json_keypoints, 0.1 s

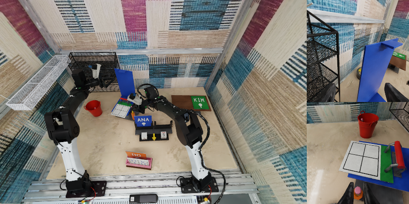R 431 79 143, 7 88 -46, 100 -8 1, 16. L 594 218 287, 53 -85 -6, -83 -53 15, 78. Camera -66 -59 784, 65 -1 -76, -3 -100 -1
{"right": {"points": [422.4, -27.4, 199.0, 412.8, 80.0, 143.1, 449.2, 77.1, 143.4]}, "left": {"points": [530.9, 319.5, 293.8, 553.4, 191.9, 294.4, 635.1, 243.8, 279.4]}}

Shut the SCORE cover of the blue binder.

{"right": {"points": [419.2, -25.6, 198.1, 403.9, 81.0, 139.4, 454.1, 76.2, 139.4]}, "left": {"points": [545.5, 286.2, 304.4, 557.0, 157.0, 304.9, 644.3, 202.4, 298.8]}}
